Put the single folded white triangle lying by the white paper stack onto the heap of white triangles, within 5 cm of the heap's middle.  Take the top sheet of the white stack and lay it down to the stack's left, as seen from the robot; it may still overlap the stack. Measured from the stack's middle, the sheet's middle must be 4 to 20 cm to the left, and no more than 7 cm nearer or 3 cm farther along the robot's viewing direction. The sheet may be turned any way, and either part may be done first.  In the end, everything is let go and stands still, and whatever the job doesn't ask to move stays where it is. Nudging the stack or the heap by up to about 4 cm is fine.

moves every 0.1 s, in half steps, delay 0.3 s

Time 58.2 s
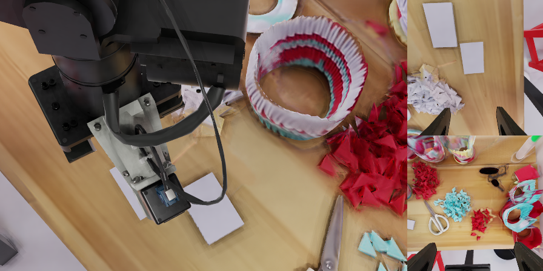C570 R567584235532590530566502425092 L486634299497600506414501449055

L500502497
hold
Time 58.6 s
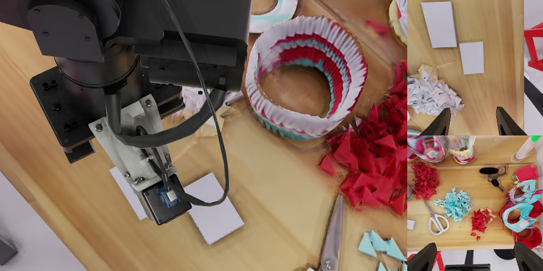C570 R567584235531590530566502425092 L486635299496600506414500449055

hold
hold
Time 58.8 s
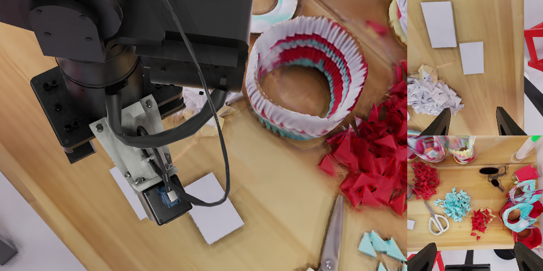C570 R567584235531590530566502425092 L486635299496600506414500449055

hold
hold
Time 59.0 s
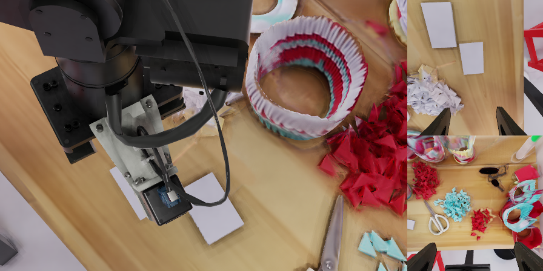C570 R567584235531590530566502425092 L486635299496600506414500449055

hold
hold
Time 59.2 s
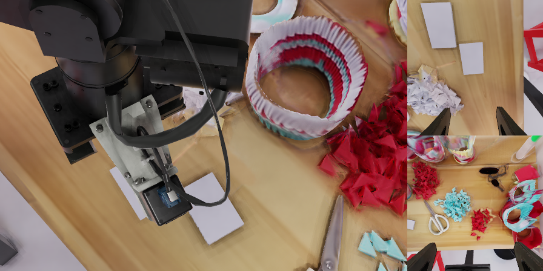C570 R567584235531590530566502425092 L486635299496600506414500449055

hold
hold
